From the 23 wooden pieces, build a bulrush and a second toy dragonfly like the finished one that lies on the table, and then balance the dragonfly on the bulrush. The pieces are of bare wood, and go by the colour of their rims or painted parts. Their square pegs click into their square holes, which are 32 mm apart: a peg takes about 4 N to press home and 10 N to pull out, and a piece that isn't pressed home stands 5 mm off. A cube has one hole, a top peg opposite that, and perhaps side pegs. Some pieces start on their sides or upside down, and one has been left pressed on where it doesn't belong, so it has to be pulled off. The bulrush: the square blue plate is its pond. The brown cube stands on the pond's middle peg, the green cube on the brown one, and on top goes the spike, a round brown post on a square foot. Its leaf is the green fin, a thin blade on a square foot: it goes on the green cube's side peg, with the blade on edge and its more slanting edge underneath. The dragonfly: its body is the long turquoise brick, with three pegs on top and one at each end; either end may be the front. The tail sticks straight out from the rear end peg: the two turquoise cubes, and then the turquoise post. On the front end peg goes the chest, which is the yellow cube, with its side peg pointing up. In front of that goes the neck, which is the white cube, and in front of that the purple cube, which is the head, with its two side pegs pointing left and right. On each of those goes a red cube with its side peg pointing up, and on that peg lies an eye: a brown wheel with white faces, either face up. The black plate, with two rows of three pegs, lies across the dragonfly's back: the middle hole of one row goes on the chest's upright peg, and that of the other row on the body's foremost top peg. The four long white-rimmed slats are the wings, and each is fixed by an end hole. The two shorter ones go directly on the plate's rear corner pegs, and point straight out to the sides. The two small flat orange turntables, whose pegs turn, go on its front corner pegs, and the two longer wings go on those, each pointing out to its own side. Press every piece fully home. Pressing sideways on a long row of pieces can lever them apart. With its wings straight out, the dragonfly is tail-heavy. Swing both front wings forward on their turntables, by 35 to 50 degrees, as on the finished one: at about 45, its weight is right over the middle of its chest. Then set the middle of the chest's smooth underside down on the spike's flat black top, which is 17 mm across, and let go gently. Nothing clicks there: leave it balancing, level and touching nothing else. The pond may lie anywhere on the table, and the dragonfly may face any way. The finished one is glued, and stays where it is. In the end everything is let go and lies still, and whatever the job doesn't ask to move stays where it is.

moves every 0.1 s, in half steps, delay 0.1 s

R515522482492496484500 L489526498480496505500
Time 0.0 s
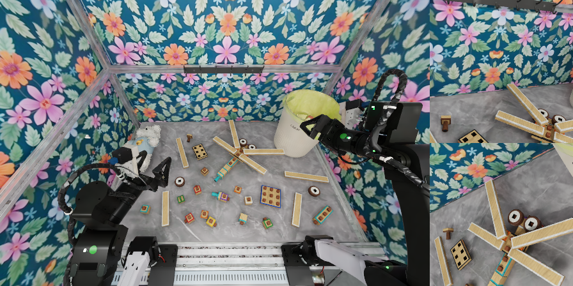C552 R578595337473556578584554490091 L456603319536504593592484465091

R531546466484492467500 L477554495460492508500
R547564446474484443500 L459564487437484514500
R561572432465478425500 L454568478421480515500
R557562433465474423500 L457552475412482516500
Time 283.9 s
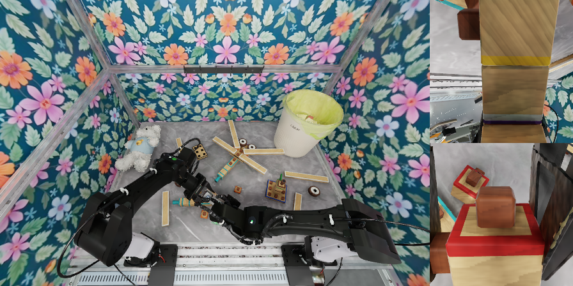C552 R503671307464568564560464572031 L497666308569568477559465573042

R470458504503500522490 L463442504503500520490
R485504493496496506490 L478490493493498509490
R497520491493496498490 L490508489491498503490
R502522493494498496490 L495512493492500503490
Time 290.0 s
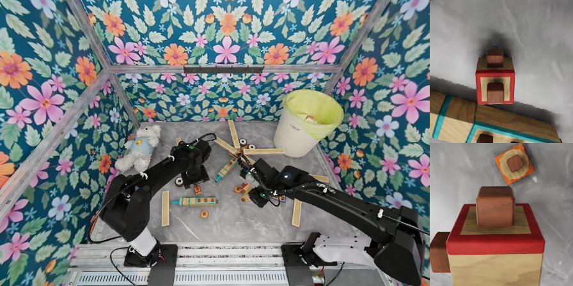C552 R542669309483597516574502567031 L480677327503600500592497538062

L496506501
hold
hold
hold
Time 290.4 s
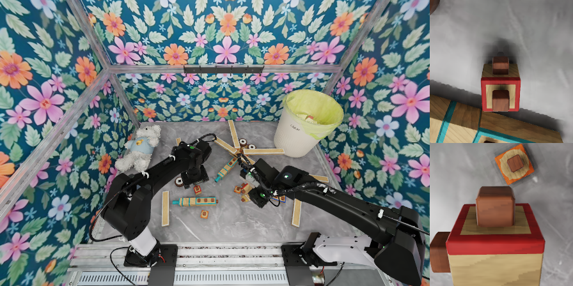C552 R542669309483597516574502567031 L479677327501600500592499538062

hold
L506528506504500499495
L512558515508500497495
L508576510504500499500
L507578508502500499500
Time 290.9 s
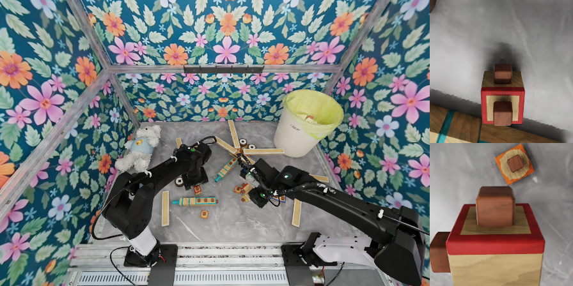C552 R542669309483597516574502567031 L479683327500600500592500539057

L507558508
L508542510
L508528510506500498500
L507522508
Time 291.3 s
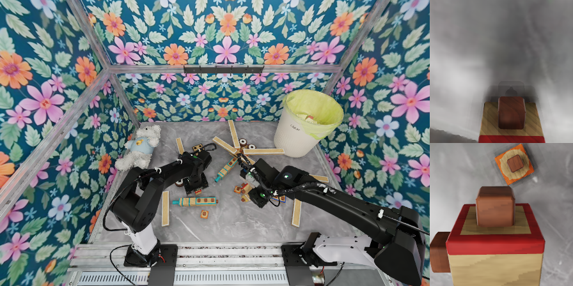C552 R542669309483597516574502567031 L478693326499600498592501539057

L506516504
L504512499500500500500
L504506501
L503502501
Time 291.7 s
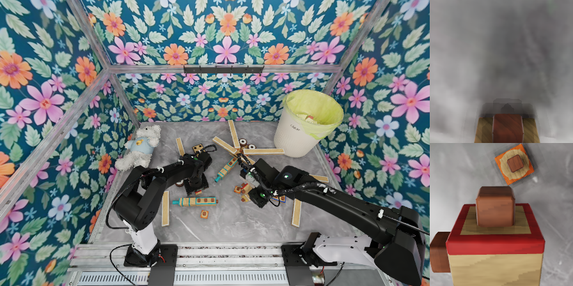C552 R542669309483597516574502567031 L478696326499600499592501539057

hold
L503498501
L503498501
L503498501
L503498501
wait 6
L503498501502500499460
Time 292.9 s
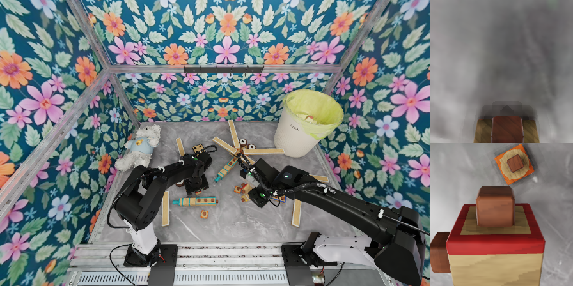C552 R542669309483597516574502567031 L479697326499600499592501539057

L503498501502500499460
L501498502502500499461
L501498502500500500470
L499498503500500500470
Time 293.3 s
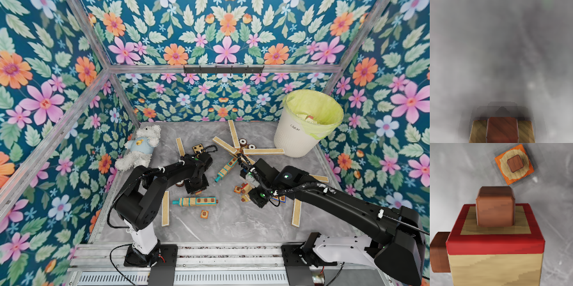C552 R542669309483597516574502567031 L479697326499600499592501539031

L498498501500500500470
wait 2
R501500497498504501490 L497498497
R502500495496506499490 L495498493496500501490
R493490505489524504490 L497476499500500500490
R484478514481544507490 L501454504506500500490
R467464533470576511490 L514410516530498488490
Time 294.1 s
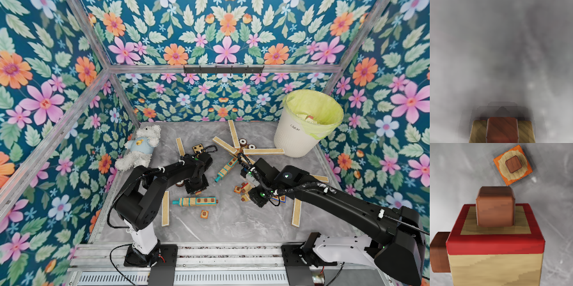C552 R541667310482597516578504563031 L479696326499600499592502539031

R457462540457602515490 L526374525553498477490
R453464542447624518490 L541352522573496462490
R454462539441636520490 L555354517583494452490
R454462539441638520490 L563370512583492441490
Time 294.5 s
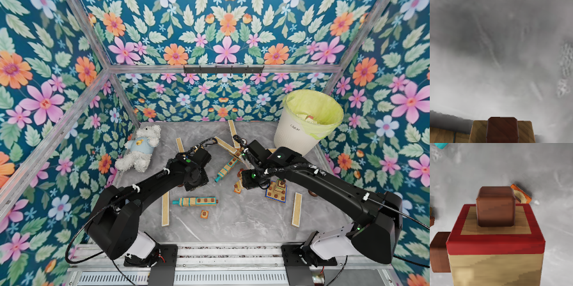C552 R533658321477597512596520519031 L483677328512596525591479536031

R455462541441634520490 L573376515583490433490
R453464542449614518490 L578376511579488424490
R450466545457596515490 L582366510577488418490
R452478519467566509490 L578358494570492410490
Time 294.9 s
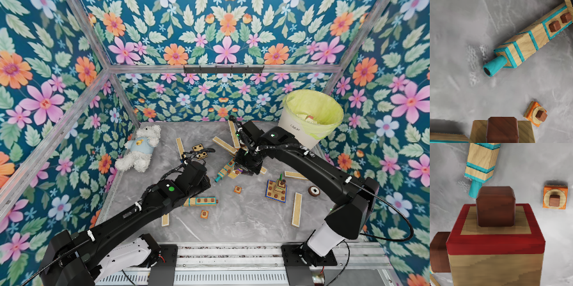C552 R523648331469595509584532457031 L492661325537573558579443522031

R456490494474542505490 L573352479566496405490
R474508473480524496490 L560374477555500415490
R477514466483510495490 L550394480544502425490
R486522473487504492490 L537428504530500445490
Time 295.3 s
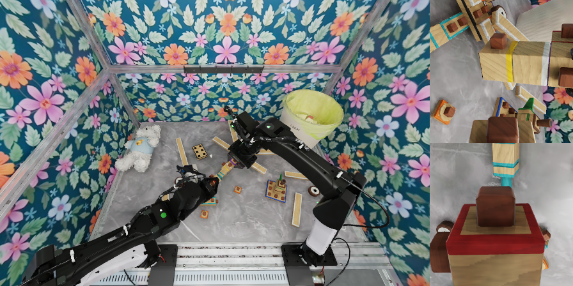C552 R517643335465593510570534438031 L502649319557541572555417504031

R494522483489502493490 L532452519520498461490
R499522490491502493490 L525466523514498474490
R497522491491502493490 L519476519510500482490
R497522491491500493490 L510474509509500484490
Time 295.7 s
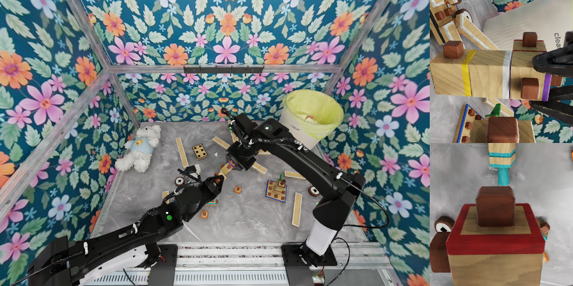C552 R516643332465593509569532435031 L507646320562525575541409497031

R497522491492500494490 L506474504510500486490
R497520492494500494490 L503476503508500487490
R500514494494500496490 L503480501507500489490
R501508496 L503484501507502491490
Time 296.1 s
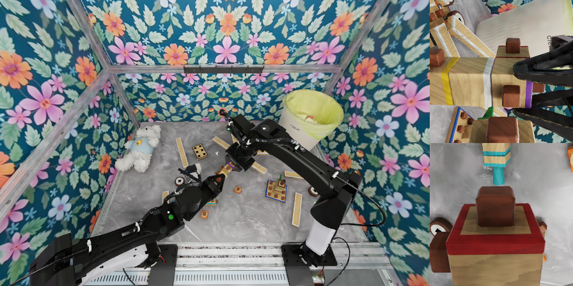C552 R515645332467594506570529434031 L508644321562522575538408496031

R501504497 L503486501506502492490
L503486501506502492490
L503486501504502494490
L503490501
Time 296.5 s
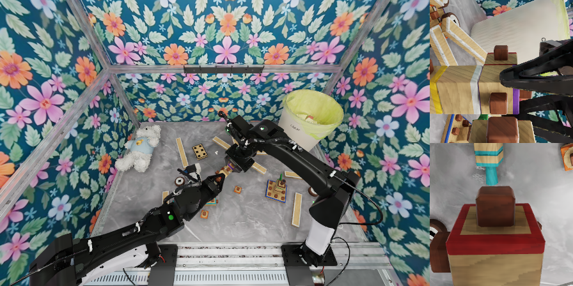C552 R516646331468595505570527434031 L508643321563519576535407494031

L502496499
hold
hold
L501504497
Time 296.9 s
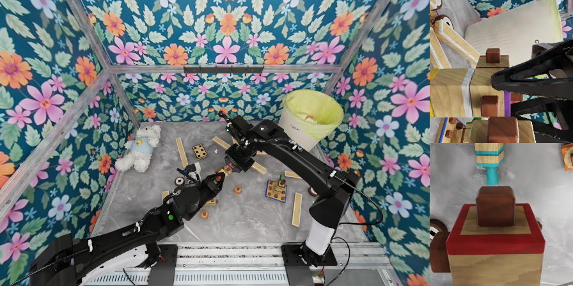C552 R516646331468595505570527434031 L508642322563517576534406493031

hold
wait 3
R493492492501502504490
R485484482502504506490
R483480476504502505490
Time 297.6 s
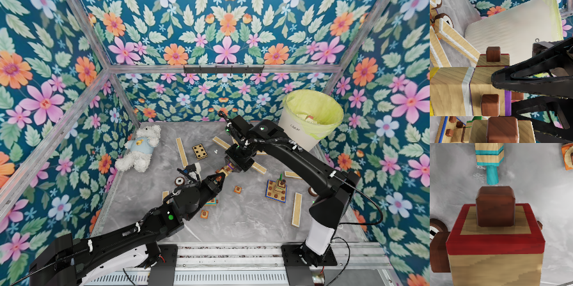C552 R515646331468595505570527434031 L508642321563517575534406493031

R483476474505500507490
R493476486506502506490
R501478496506504506490
R504482501506504504490
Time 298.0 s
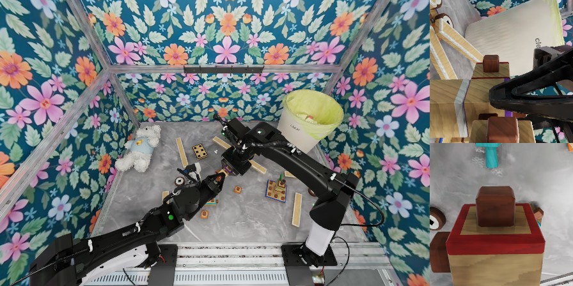C552 R512645327467594504570527434031 L508642321563517575534406493031

R505486502505502502490
R505488502
R505488502
R505488502
R505490502
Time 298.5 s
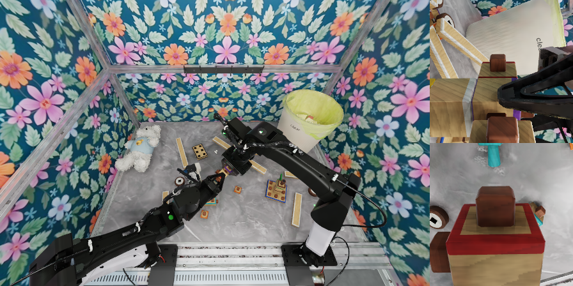C552 R512643327466594505569529434031 L508642321563518575534406493031

R504496501
R503504501
R503508501
R501508502
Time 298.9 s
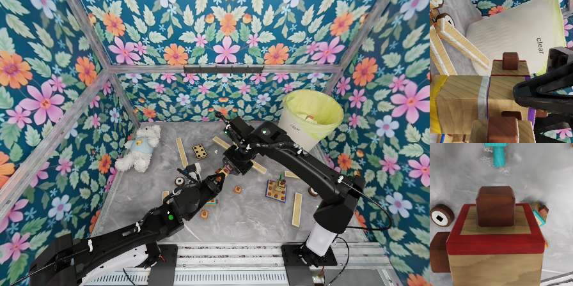C552 R513642327465593507569531434031 L508643321563518575534406493031

R501506502
R501506502
R501506502
R501504502
R500504500
R500504500
R498506501498500501490
R499508503
R498506501
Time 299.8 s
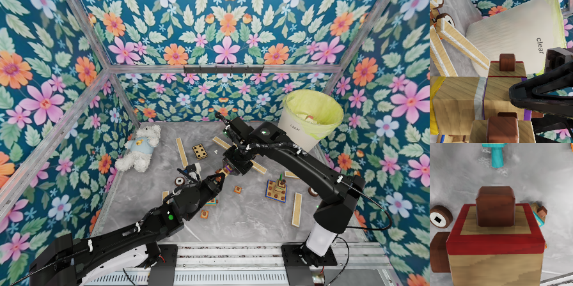C552 R513642327465594507569530434031 L508643321563518575534406493031

R497504499
hold
hold
R497500499499500504490
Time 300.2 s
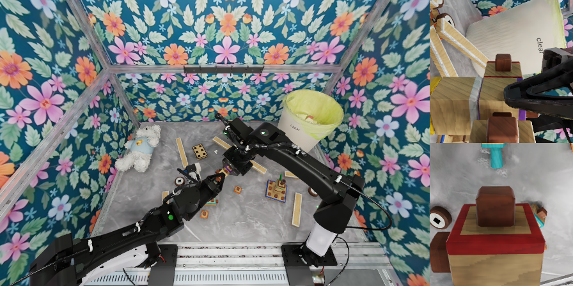C552 R513643327465594507569530434031 L508643321563518575534406493031

R497498499
R497496499
R497490499
R498490501
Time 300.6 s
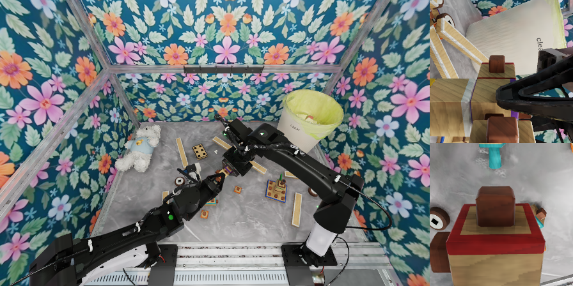C552 R512644327465594506569530434031 L508643321563518575534406493031

R500490500
R500490500
R502492499
R500494500
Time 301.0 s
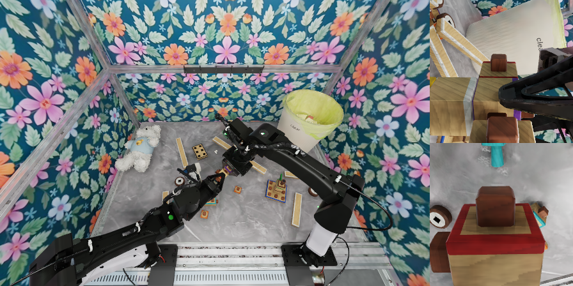C552 R512644327464593506569531434031 L508643321563518575534406493031

hold
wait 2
R494500494
R489500487500496500490
R487500486
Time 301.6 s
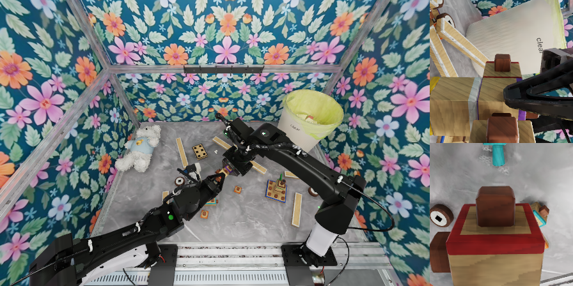C552 R512643327464593507568531434031 L508643321563518575534406493031

R486500484500494500490
R487500486500494500490
R490500489
R493500492
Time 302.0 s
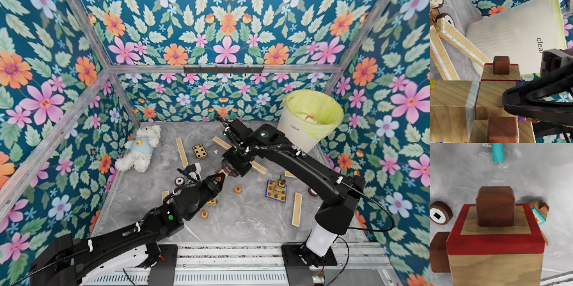C552 R511643326464593506569531435031 L508643321563518575534406493031

R493500492
R493500492
R493500492
R493500492
R493500492
R494500494
L501496502
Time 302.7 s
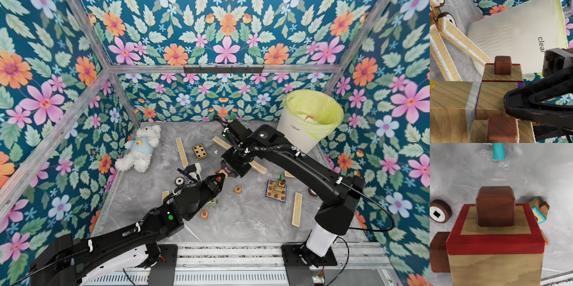C552 R511643325464593506570531435031 L508643321563518575535407493031

L501496502
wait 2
L514480516512504487490
L528464532523508475490
R499502496 L536506549517506483490
R490502484495496504490 L538544554508504493490
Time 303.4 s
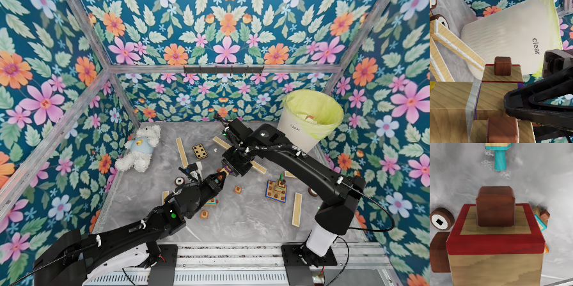C552 R513643328467594511569532434031 L510643324565513575531406489031

R477500470490490508490 L527536535500504500490
R463498456486486513490 L516528516492506507490
R454498446483482517490 L506518506489510510490
R452498447481482517490 L506510506492514507490
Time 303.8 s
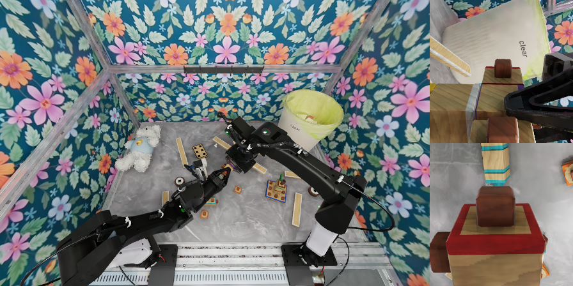C552 R517643332472595516567531433031 L514644329568506574526405484031

R452498447481482517490 L503506509498512501490
R454498446481482517490 L503502514506508494490
R454498446481482517490 L502514512504500494490
R454498446481482517490 L501524510503492497490
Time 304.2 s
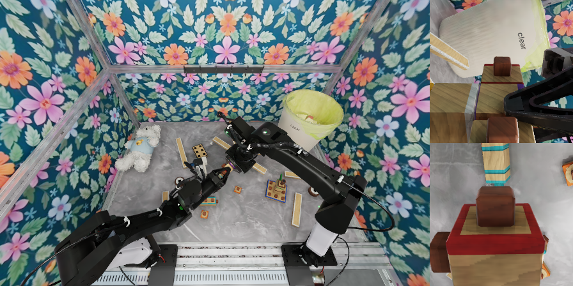C552 R517643332473595517567531433031 L514644329572505570524405481031

R451498445481482517490 L493552509486486513490
R451498445481482517490 L481578513472482529490
R451498445481482519490 L466538482472480529490
R452496449481482519490 L457498449473482526490
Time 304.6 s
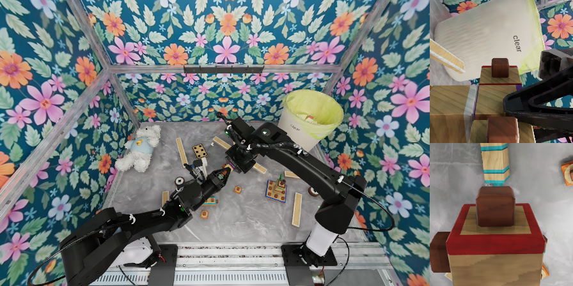C552 R517643332473595517567531433031 L514644329571502571523405480031

R458498451483484517490 L456496452478484521490
R475500471489490510490 L468498469488488513490
R495502493495498504490 L488500491493494505490
R503504503 L498502501494496502490
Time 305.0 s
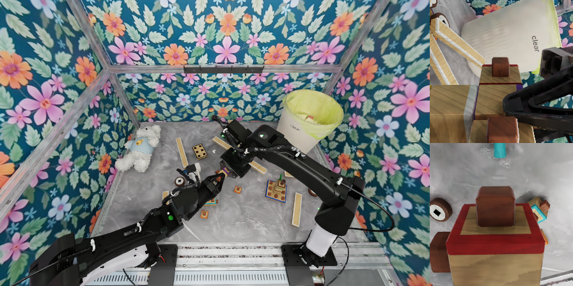C552 R510643324464593507570532436031 L508643321565515575533406490031

R506504506 L499502503494496502490
R506504506 L501502502494496502490
R506504506
R506504506
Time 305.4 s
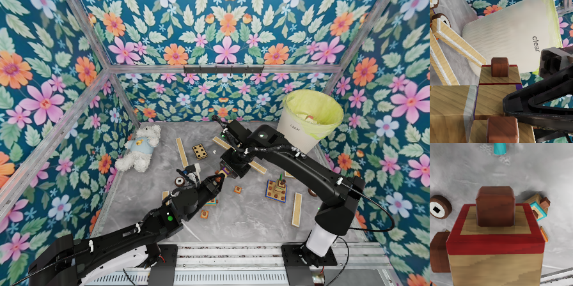C552 R510643324463593506570532436031 L508643321564515575534406490031

R506504506
R505504507
R505502507
R505502507
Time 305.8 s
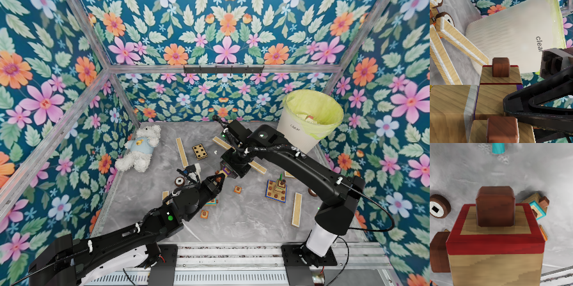C552 R510643324463593505570531436031 L508643321564517575534406492031

R504502505
R504502505
R504500505
R504500505
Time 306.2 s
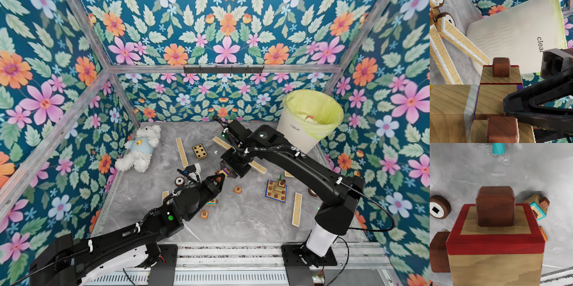C552 R510643324463593505570531436031 L508643321563518575534406493031

R504500505
R503500503
R503500503
R503500503
R503500503
R503500503
hold
L512478517511504488490
L528458532521506476490
L541504549517504483490
R492498488495496504490 L543548561513502493490
R478496474491490510490 L533540539503506501490
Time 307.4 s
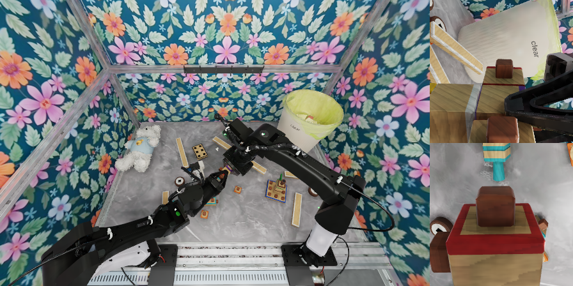C552 R515644329470594513568531434031 L512644326564511576530405488031

R460492457484486516490 L519528517493510509490
R443488441480482522490 L505512502491516510490
R443486439481482524490 L504504501493524505490
R443486439480480522490 L502496506502520495490
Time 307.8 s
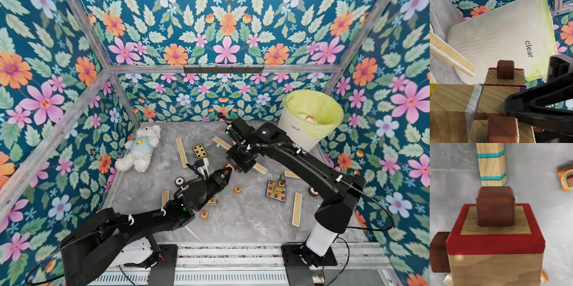C552 R518645333474595517567530432031 L516645330567508573527405486031

R445488439480478522490 L501490508512516487490
R446488436480476522490 L502506506511504490490
R443488435480476522490 L499522503511494494490
R443488433478476522490 L488554502490488514490
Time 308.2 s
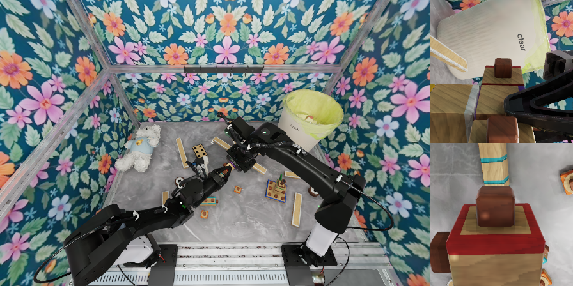C552 R518644334475595519566531431031 L516645331571503570523405481031

R442488431478476522490 L476586504469484534490
R443488433478476522490 L459536468469484532490
R443488435478478522490 L448488431474484528490
R450488441479480520490 L449488433482486521490
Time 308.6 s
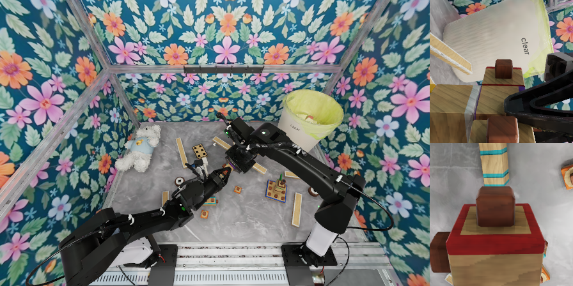C552 R516644331472595515567531433031 L514645328567509573528405486031

R470492462486488513490 L463488456491492512490
R494500489494496506490 L488496483
R504502501 L497500492
R506504504
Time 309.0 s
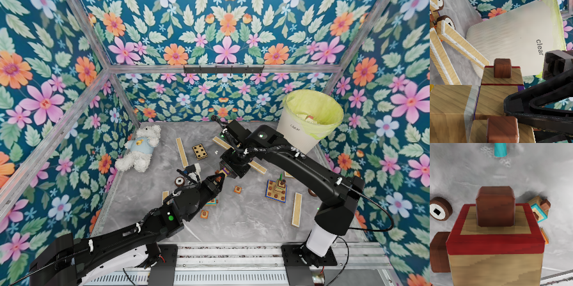C552 R510643324464593507570532436031 L508643321562517576535406493031

R506502504
R506502506
R506500506
R506500506 L501496497
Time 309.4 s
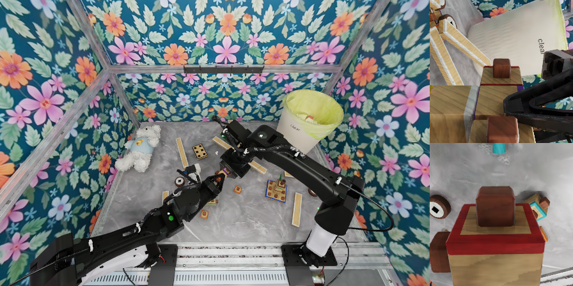C552 R510643324463593505570531436031 L508643321562518576535407493031

R506498506 L501496497
R506498506 L501496497
R506498506 L501496497
R506498506 L501496497
R506498506 L502496499
R506498506 L502496499
R506500506
R506500506 L504498499
R506500504 L502498499500500500514
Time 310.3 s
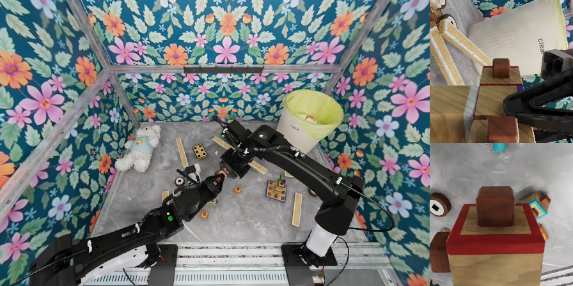C552 R510643324462593504570532436031 L508643321563518576535407493031

R504500505 L502498499500500500505
R504502505
R503502503
hold
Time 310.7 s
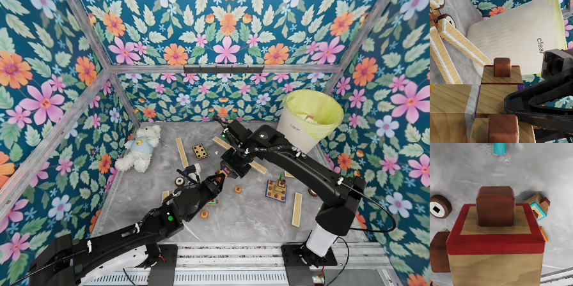C552 R510643324463593506570532436031 L508643321563518576535407493036

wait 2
L498506501
L496512501497498503500
R496502501 L482520485495498510500
R496500501500498500490 L468526469495498517500
R514504504501496502490 L451534451503508539500
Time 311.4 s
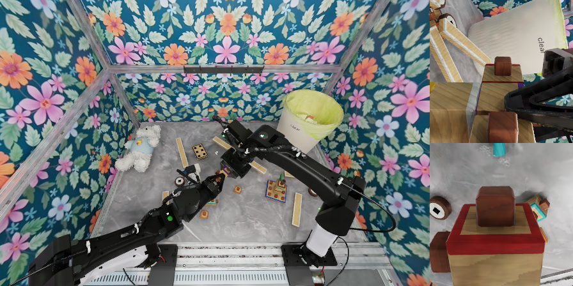C552 R510643324463593506570532436031 L507642320563518576535407493036

R532510508503492503490 L442552442510514560500
R571522509503492503490 L442576455520532595500
R598524513504492505490 L446604468526544622500
R605522514504496505490 L449618482527558637500
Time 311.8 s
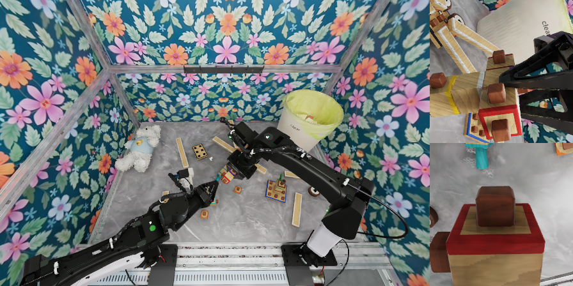C552 R519647324465594504572529437031 L500641312564525573554418481036

R598518514505496507490 L452610483522570636500
R570516514503496508490 L455600480517584628500
R553516511502496506490 L458592477512596619500
R527510510502494506490 L459588474507606604500
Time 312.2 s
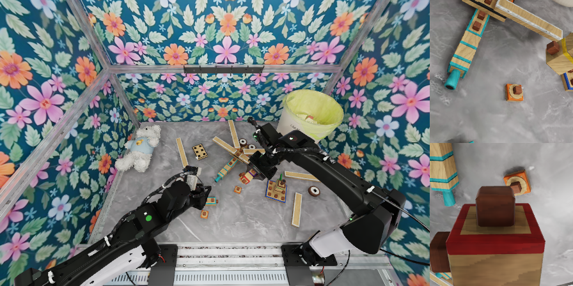C552 R538650326466594506569529434031 L492653314556555562583467455036

R513506506502496506490 L461584473502612590500
R499500504501496508490 L459582478497610569500
R493498505501496508490 L461574484494606551500
R491496503501496508490 L458576489490586531500
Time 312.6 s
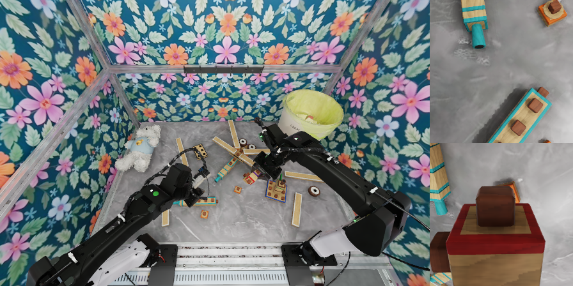C552 R542652327466594505570529435031 L485664317547579538561502421036

R491498503502498506490 L460578489486570520500
R491498503 L480572484486550509500
R491498503 L497564484488536502500
R492498503 L510546480490524497500
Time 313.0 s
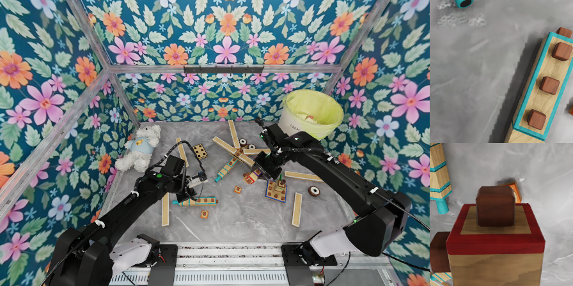C552 R542652327465594505570530436031 L478675319544587521536504407036

R494498502 L511540477490516495500
L508532474490510497500
L506526475489506498500
L504522475489504498500
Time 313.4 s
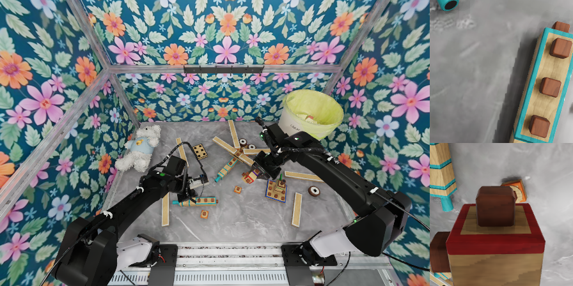C552 R541651327463593506570532436031 L479678319546587518529504405036

L502522476489504498500
L502522474487502498500
L502522474487502498500
L500518477489502498500
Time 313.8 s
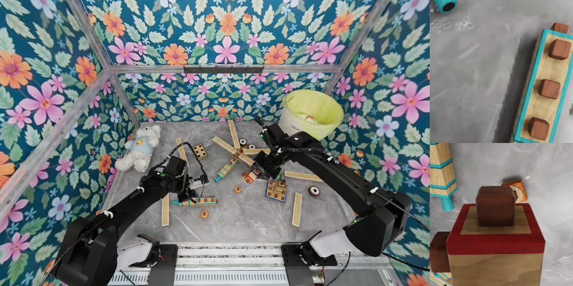C552 R541651327463593506570532436031 L479679319546587517529504404036

L500510483491502499500
L500504489
L498502494
hold
